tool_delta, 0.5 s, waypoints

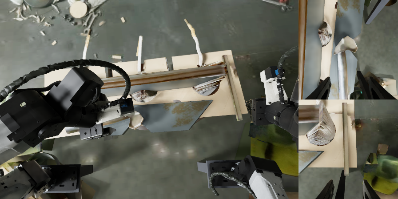R 321 595 146, -3 89 46, 99 -1 10, 47. L -102 570 97, 41 91 8, 19 0 -98, 62. Camera 725, 1 97 26, 100 -1 0

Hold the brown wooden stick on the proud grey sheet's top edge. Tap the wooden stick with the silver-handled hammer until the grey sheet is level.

R498497496502499499501 L468510501498482495499
